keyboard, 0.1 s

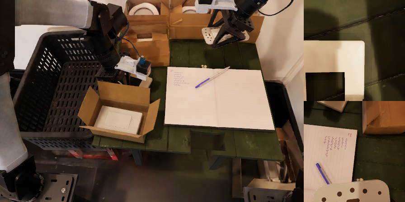R 152 402 451, -51 86 0, -2 -2 100, 66. L -101 534 385, 29 94 -18, -37 -6 -92, 15. Camera 550, -3 85 52, 100 4 0

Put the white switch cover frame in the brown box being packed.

R> x6 L> r13 x6
